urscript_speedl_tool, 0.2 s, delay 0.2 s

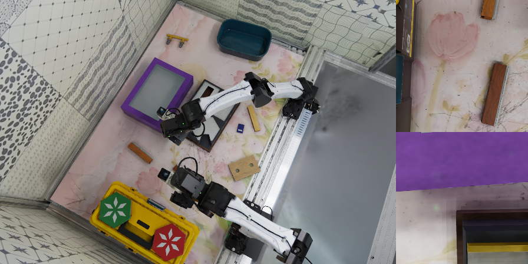R -84 1134 378, -29 94 17, 53 1 85, 82. L -64 982 125, -46 86 23, 46 0 89, 66. Camera 1189, 0 95 31, 100 0 0

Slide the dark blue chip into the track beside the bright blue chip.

speedl(in_tool([0.028, 0.057, -0.087, 0.12, 0.11, 0.03]), a=5) # right
rq_move(64) # right
speedl(in_tool([0.000, 0.170, -0.042, -0.26, -0.24, 0.57]), a=5) # left
rq_move(88) # left
